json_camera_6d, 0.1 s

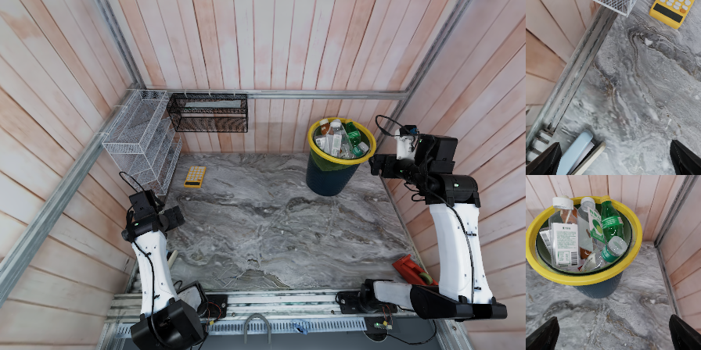R 395 -46 677, 1 -30 95, 100 2 -1, 90. L -357 171 771, -25 15 96, 88 -37 29, 90. Camera 895, 1 -62 -78
{"right": {"position": [0.395, -0.046, 0.677], "rotation": [0.015, -0.954, -0.298, 1.000, 0.018, -0.008], "gripper": 0.090}, "left": {"position": [-0.357, 0.171, 0.771], "rotation": [-0.399, -0.916, 0.039, 0.883, -0.373, 0.286], "gripper": 0.090}}

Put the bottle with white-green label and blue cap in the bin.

{"right": {"position": [0.396, -0.049, 0.672], "rotation": [0.018, -0.949, -0.314, 1.000, 0.021, -0.007], "gripper": 0.091}, "left": {"position": [-0.357, 0.171, 0.771], "rotation": [-0.399, -0.916, 0.040, 0.883, -0.372, 0.285], "gripper": 0.091}}
